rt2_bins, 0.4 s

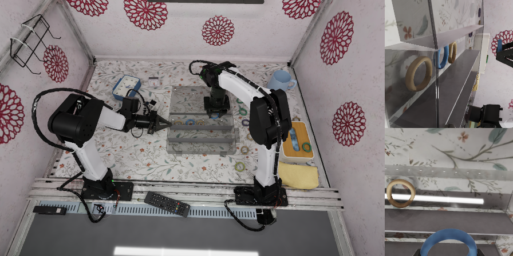R 316 -121 98, -5 0 -100, 6 -100 0, 38. L 290 81 54, 10 -94 -32, 3 -32 95, 0. Camera -178 -43 831, 50 2 -86, 3 -100 0

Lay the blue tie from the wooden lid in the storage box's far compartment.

0 131 128 118 129 127 128 180 128 128 128 128 128 128 255
